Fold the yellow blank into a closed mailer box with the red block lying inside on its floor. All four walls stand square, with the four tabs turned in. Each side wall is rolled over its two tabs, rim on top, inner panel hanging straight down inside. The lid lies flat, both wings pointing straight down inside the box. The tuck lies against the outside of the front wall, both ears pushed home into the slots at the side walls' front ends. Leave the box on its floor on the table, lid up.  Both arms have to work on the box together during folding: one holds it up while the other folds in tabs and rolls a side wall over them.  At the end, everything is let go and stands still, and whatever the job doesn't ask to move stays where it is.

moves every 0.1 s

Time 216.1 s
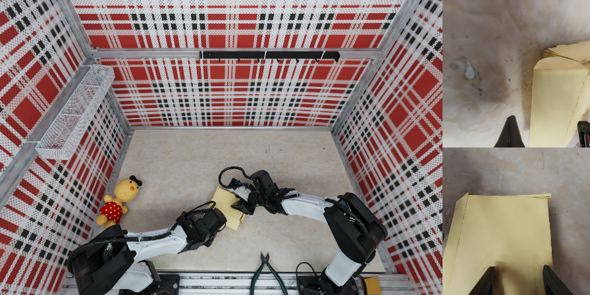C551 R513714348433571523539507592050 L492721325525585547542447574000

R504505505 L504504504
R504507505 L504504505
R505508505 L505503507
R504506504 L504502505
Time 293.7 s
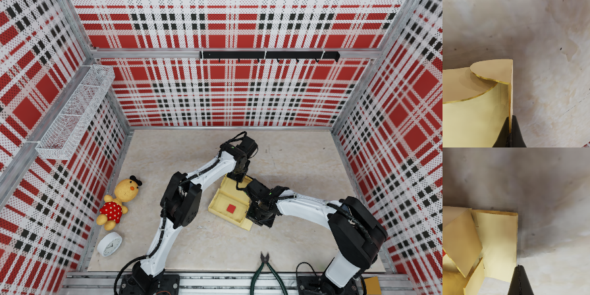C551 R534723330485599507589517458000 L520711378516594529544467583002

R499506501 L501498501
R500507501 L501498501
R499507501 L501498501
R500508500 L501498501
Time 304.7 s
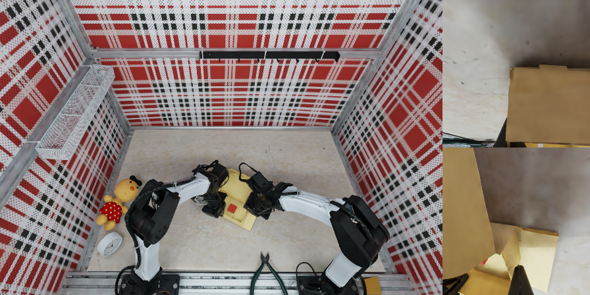C551 R529719340473595516584532456000 L500723336529594484547500588002

R488504503497497500500
R492503501498498500500
R501503496498498499500
R507503492498498499500
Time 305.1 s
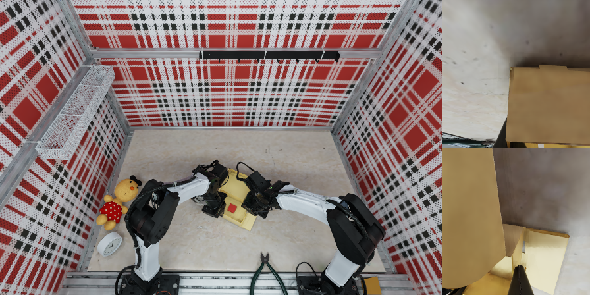C551 R528720340473595516584531456000 L500723336529594484547500588002

R501503482
R495502473
R489499480
R489498493
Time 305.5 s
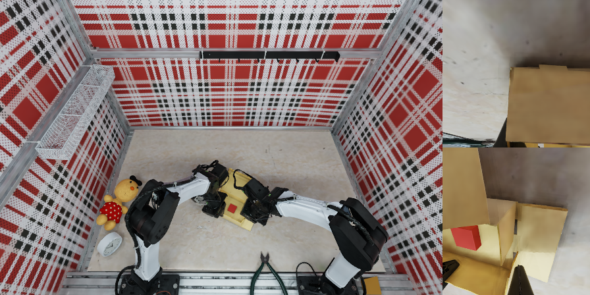C551 R526720333473595513586530459000 L500723336529594484547500588002

R492499504
R492500508
R492499508
R494501507
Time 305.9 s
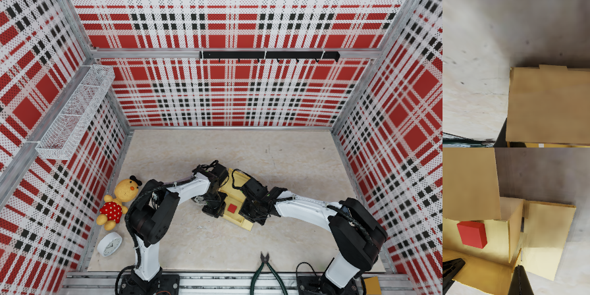C551 R525720333473595514586531458000 L500723336530594484547500588002

R503501499
R511501491
R510502483502502495500
R506501478505504491500
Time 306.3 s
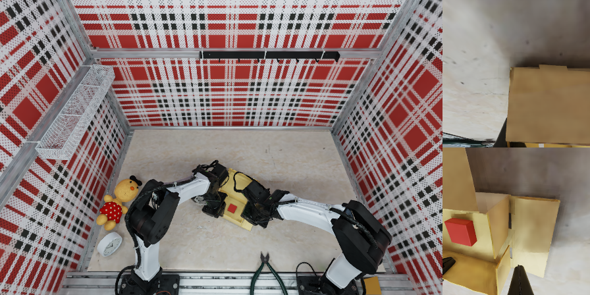C551 R527720330475596515586529458000 L500723336530594484547500588002

R498500479507504489500
R500502482507505489500
R506503488506507489500
R509503494504507491500
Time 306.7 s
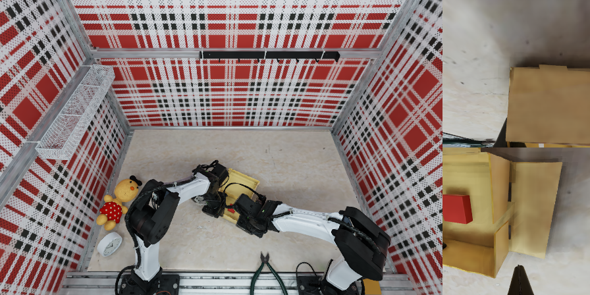C551 R524720324483596522588525460000 L500723336530594484547500588002

R509502495503506492500
R508502495503505492500
R506502493503504492500
R504502492503504492500
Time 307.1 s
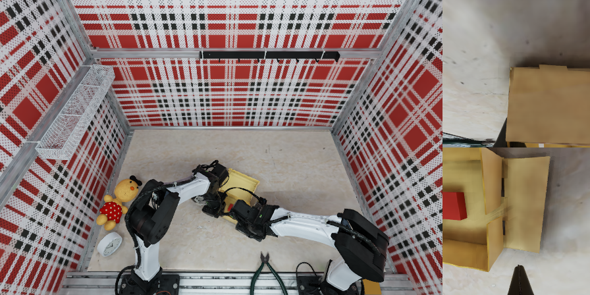C551 R524720321489596526588522458000 L500723336530594484547500588002

R504502493503504492500
R504502496503504493500
R503502499502504494500
R503502502501503495500
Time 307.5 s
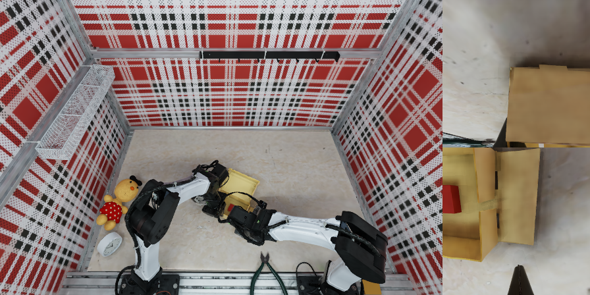C551 R525720319493595529588520457000 L500723336530594484547500588002

R502503503500502496500
R502503503500502497500
R502503502500502497500
R502502502500501497500
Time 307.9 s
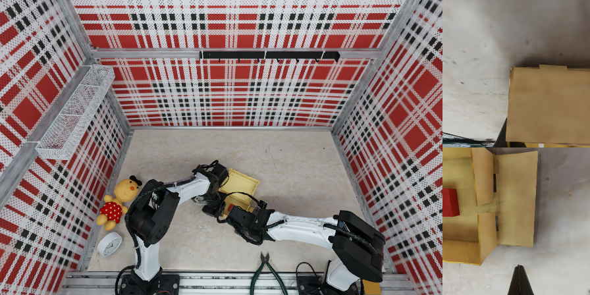C551 R525721319495595529588518456000 L500723336530594484547500588002

R501501501
hold
hold
hold
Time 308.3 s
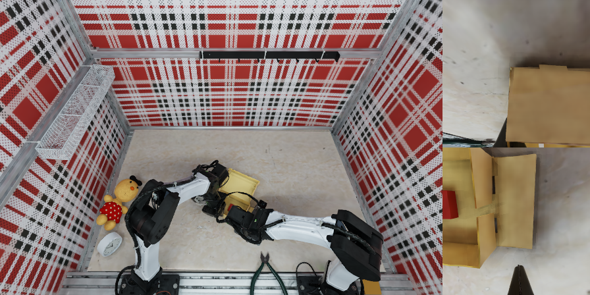C551 R525721320496596529588517456000 L500723336530594484547500588002

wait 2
R501503500
R502506501501501500500
R502508501502501499500
R504511501
R505513501503501499500
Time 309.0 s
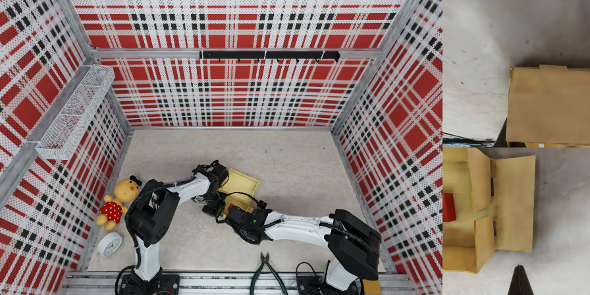C551 R525722320498595531588517455000 L500723336530594484547500588002

R505512500
R504510499
R502508499
R502508499
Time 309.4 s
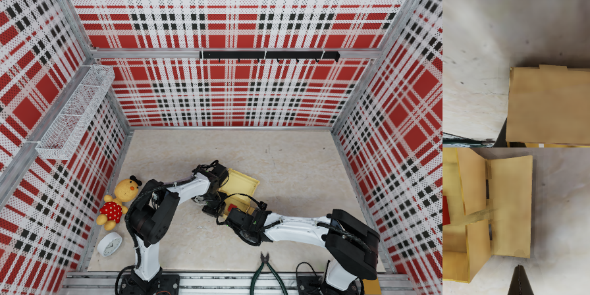C551 R526724321498595532588517455000 L500723336530594484547500588002

R503509498
R503510498
R503510498
R503509498
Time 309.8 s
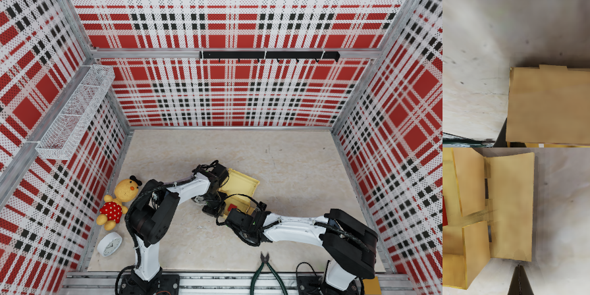C551 R526725321498595532588517455000 L500723336530594484547500588002

R504509498
R504509498
R504509498
R504510497
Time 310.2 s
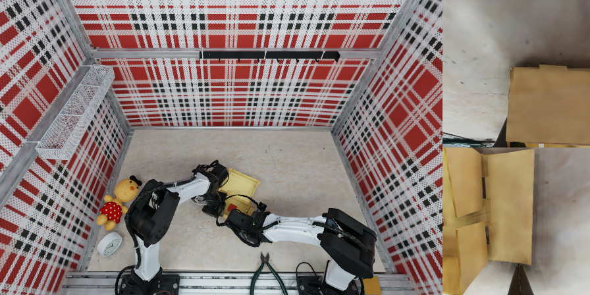C551 R526726321498595532588517455000 L500723336530594484547500588002

R504508498
R504507498
R504506498
R504506497
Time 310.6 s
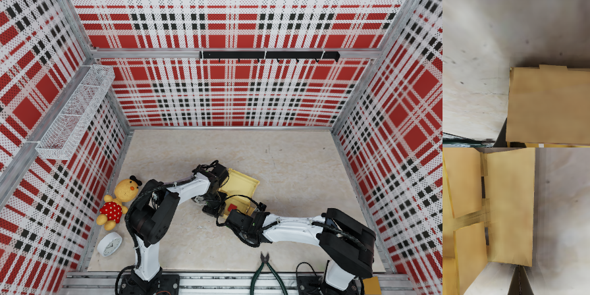C551 R526727321498595533588517455000 L500723336530594484547500588002

R504506497
R500500500
R500500500500500500500
R500499500
R499498500
R499497500
R499496500
R499496500
R500496499
R501495499
R501495499
R502495498
R503495499
R503495500
R503495500
R504495501
R504495501
R504495501
R503495501
R503495501
R503495501
R504495501
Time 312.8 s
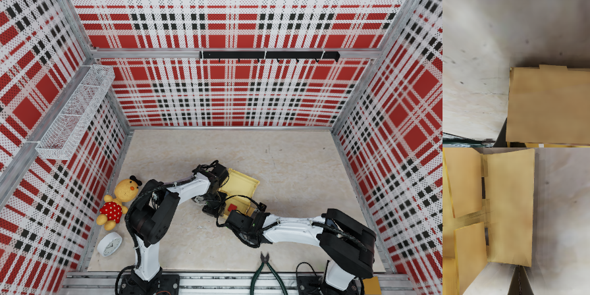C551 R526727321498594533588518455000 L500723336530594484547500588002

R503495501
R501496501
R499497500
hold
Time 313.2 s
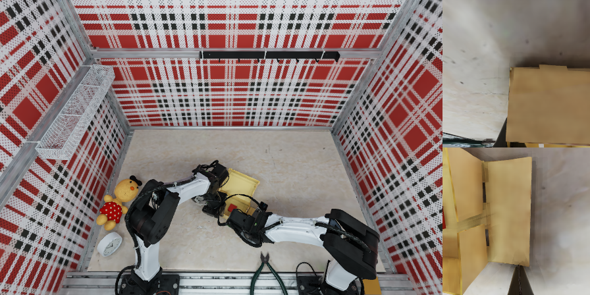C551 R527726321498594534588518456000 L500723336530594484547500588002

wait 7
R498500498
R497501497
R497501497
R498502498
R498503498
R498503498
R498503498
R498503498
R498503499
R499503500
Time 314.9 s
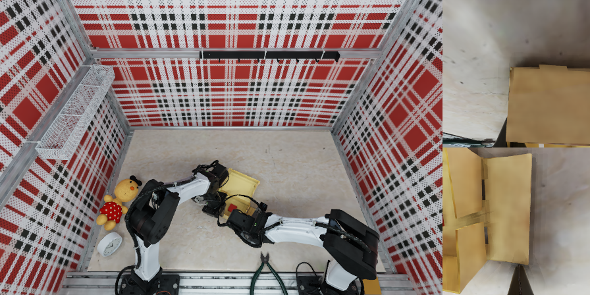C551 R527726321498594533588518456000 L500723336530594484547500588002

R501503502
R502503502
R503504503
R503504503
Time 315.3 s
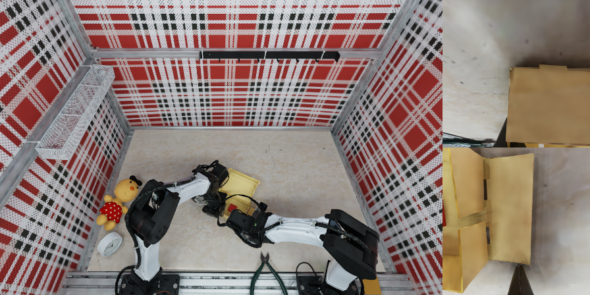C551 R526726321497594534588518456000 L500723336530594484547500588002

R503504502
R504504502
R504504501
R504504501
R504504501
R503504501
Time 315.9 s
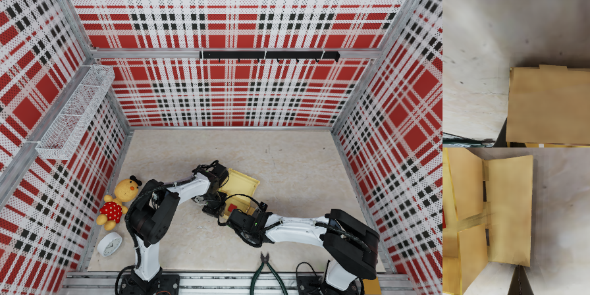C551 R527726321497594534588519456000 L500723336530594484547500588002

R502503501
R501503500
R501503500
R501502499
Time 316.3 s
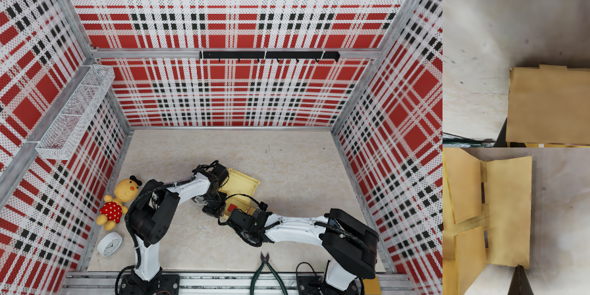C551 R527726321497594533588518456000 L500723336530594484547500588002

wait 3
R501501500
R501502500
R502502500
R502502499
R502502500
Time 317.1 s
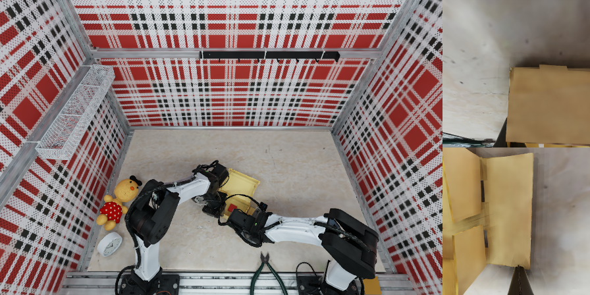C551 R527727321497594533588519456000 L500723336530594484547500588002

R503501501
R503501502
R503501502
R504501503
R504501504
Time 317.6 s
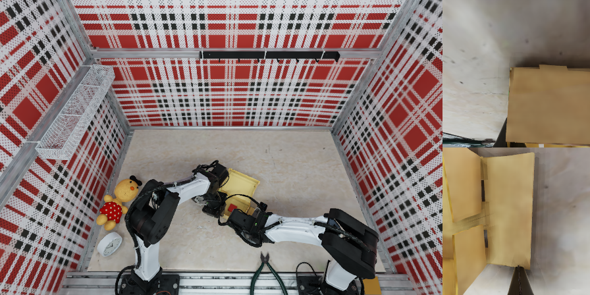C551 R526727321497594533588518457000 L500723336530594484547500588002

R504501503
R504501503
R505501503
R505501503
R505501503
R505501503 L499502499
R505501503 L499502499
R505501503
R505501503
R505501503
R505501503
R504501503 L499501499
R505501503 L499501499
R505501503 L499502499
R505501503 L499502499
R506500503 L499501499
R506500503
R506500504 L499502499
R506500504 L499501499
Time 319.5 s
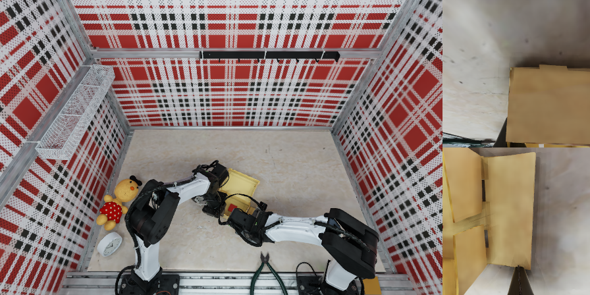C551 R527727322496594533588518457000 L500723336530594484547500588002

R506500504 L499501499
R506500504 L499501499
R506500504 L499502499
R506500504 L499502499
R506500503 L499501499
R506500503 L498502499
R506500503 L499502499
R506500504 L499501499
R506500504 L499501499
R506500503 L499501499
R506500503 L499501499
R506500504 L499501499
R506500504 L499502499
R506499503 L499501499
R506499503 L499501499
R506499504 L499501499
R505498504 L498502499
R505498504 L499501499
R505498504 L499501499
R505498504 L498501499
R505498504 L499501499
R505498504 L499501499
R505498504 L498501499
R505498503 L499501499
R505498504 L499501499
R505498504 L499501499
R505498503 L498502499
R505498503 L498502499
R505498503 L498501499
R505498503 L499501499
R506498503 L498501499
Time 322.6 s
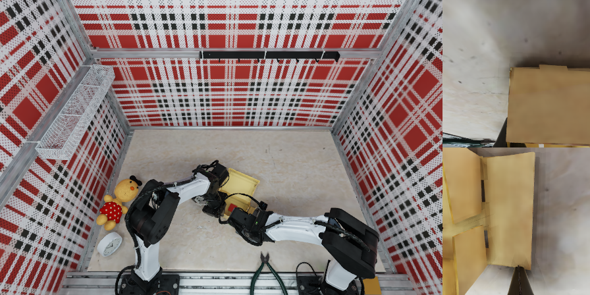C551 R527727322496595532588519457000 L500723336530594485546500589002

R506498503 L498501499
R506498502 L498501499
R506497501 L498501498
R506497501 L498502498
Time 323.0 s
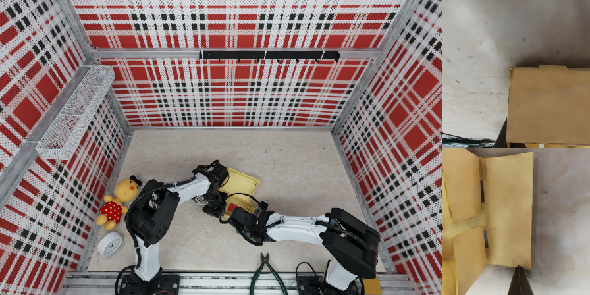C551 R527727322496594533588519456000 L500723337530594485546499589002

R506497501 L497502498
R506497500 L497502498
R506496500 L497501497
R506496500 L497502497
R505497500 L497501497
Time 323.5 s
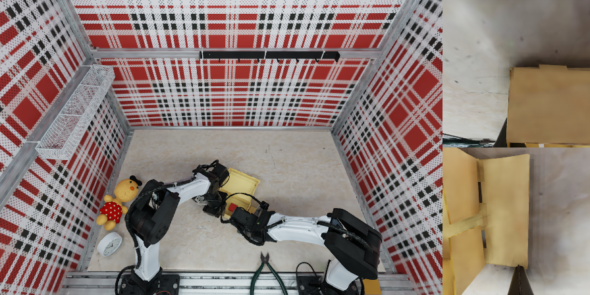C551 R528726322496594533588519456000 L500723337531594485546499589002

R504497501 L497501497
R503497501 L497501497
R503497501 L497501497
R503498501 L497501497
R502498501 L497502497
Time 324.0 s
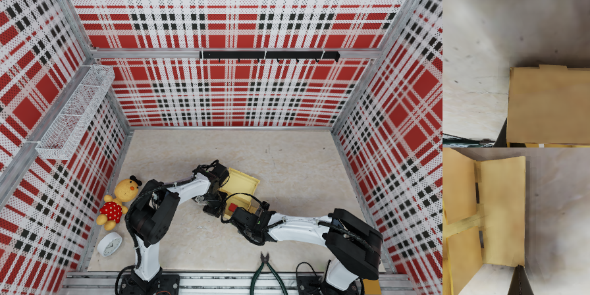C551 R529726322497594533588518456000 L500723337531594485546499589002

R501498501 L497501497
R498499501 L497501497
R494499499 L497501497
R493499498499499503500 L497501497
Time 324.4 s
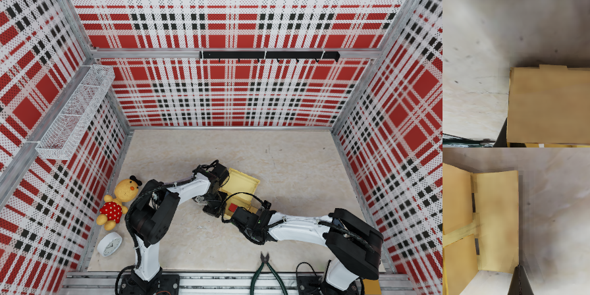C551 R531726323500594534588516455000 L500723337531594485547499588002

R493499498499499503500 L497501497
R493499498499499503500 L497501497
R493499498499499503500 L497501497
R494499499 L497501497
R495500499 L497501497
R496500499 L497501497
R497499499 L497501497
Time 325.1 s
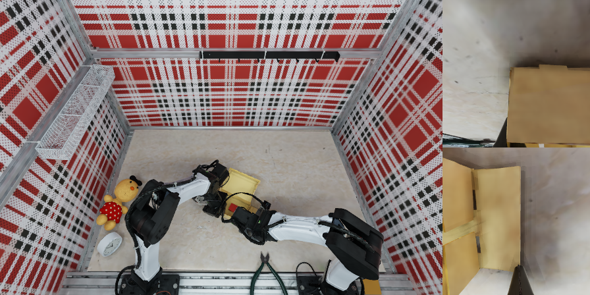C551 R530726322499594533588517455000 L500723337531594485547499588002

R498499500 L497501497
L497501497
L497501497
L497501498
R499497499 L497501498
R498494498 L497501497
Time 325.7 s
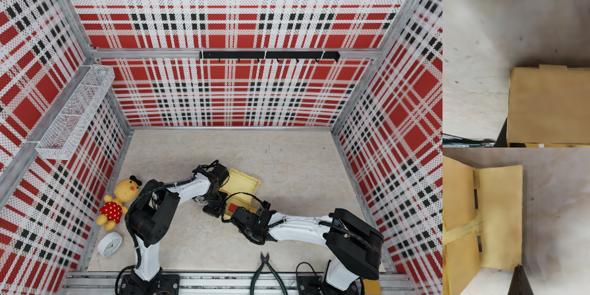C551 R530726322498594533588518455000 L500723337531594485547499588002

R496494497493499500500 L497501498
R492495497484499500500 L497501498
R491498497477498500500 L497501498
R495505494473497498500 L497501498
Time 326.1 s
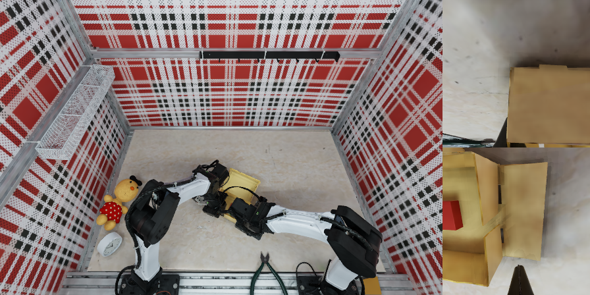C551 R525722324492597523587517454000 L500723337531594485548499588002

R503513488477497495500 L497501498
R506514485484497494500 L497501498
R507512487490498495500 L497501498
R505510492494499496500 L497501498
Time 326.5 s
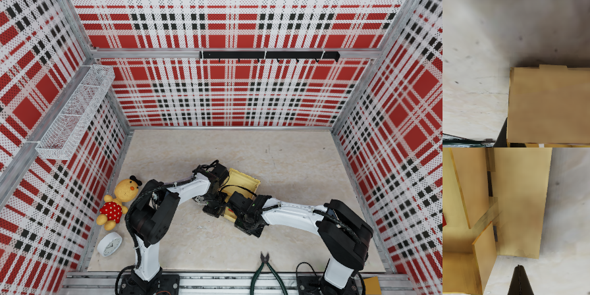C551 R525723322493599509588510454000 L500723337531594485548499588002

R504510495495499497500 L497501498
R504511496496499496500 L498501498
R505511496496500496500 L498501498
R505510497497500496500 L498501498
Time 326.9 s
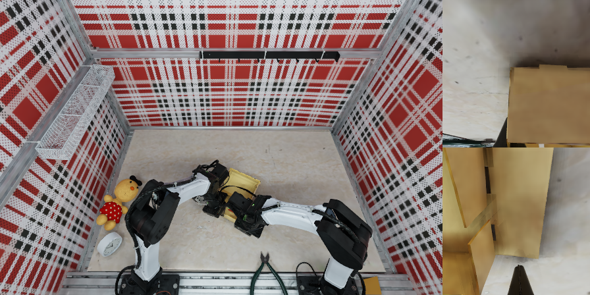C551 R525724321493599508589509455000 L500723337531594485548499588002

R504509497497500497500 L498501498
R504509497497500497500 L498501498
R505508497497500497500 L498501498
R504507498498500497500 L498501497
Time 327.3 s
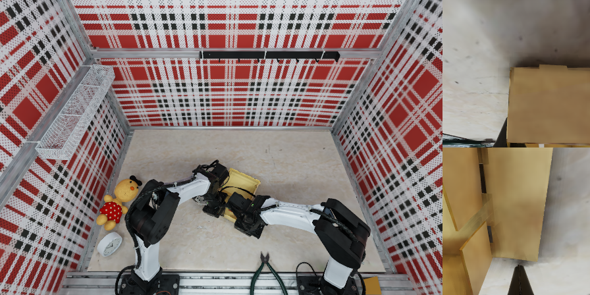C551 R525725321495600507589508455000 L500723337531594485548499588002

R504504499 L498501497
R503502499 L498501497
R502501500 L498501498
L498501498
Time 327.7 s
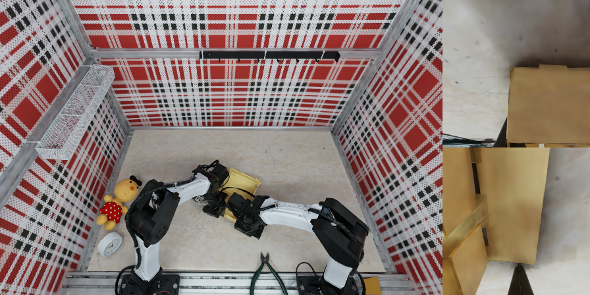C551 R526726321496600506589506455000 L500723337531594485548499588002

L498501497
L499501497
L499501497
L498501498
R501500501 L498501498
R501499503 L498501498
R502499504 L499501497
R502499504 L499501498
R501499504 L498501498
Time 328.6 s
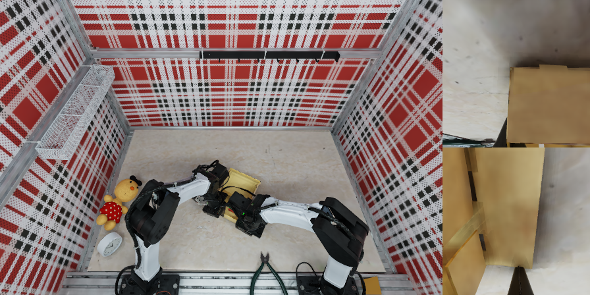C551 R527726321496600505589506455000 L500723337531594485548499588002

R500499504 L498501498
R501499504 L499501498
R501499505 L499501498
R501499505 L499501498
